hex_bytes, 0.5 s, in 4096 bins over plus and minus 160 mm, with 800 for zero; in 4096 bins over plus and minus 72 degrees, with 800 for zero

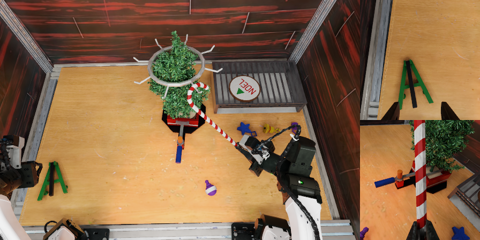R 177 720 273, -69 40 60, 56 -22 79, 10. L -463 717 210, -6 82 57, 100 0 9, 42. Camera 924, -1 89 46, 100 2 0

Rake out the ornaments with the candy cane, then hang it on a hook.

7587ED87880A7FC80CFFF8008008008008008008BC
